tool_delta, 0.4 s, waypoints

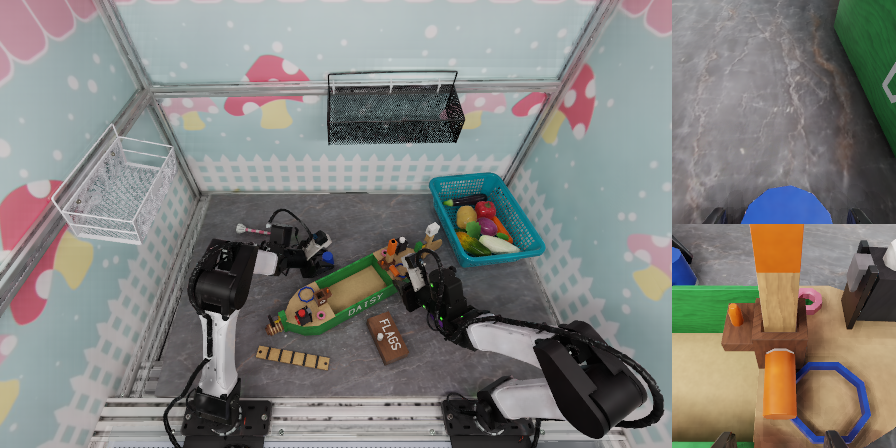R 184 793 439, -42 51 75, 87 0 49, 40. L -31 861 550, 82 49 29, 34 -1 -94, 54. Camera 886, 0 78 63, 100 0 0

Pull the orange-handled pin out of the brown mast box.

R511500520500506500499 L498499474500500500499
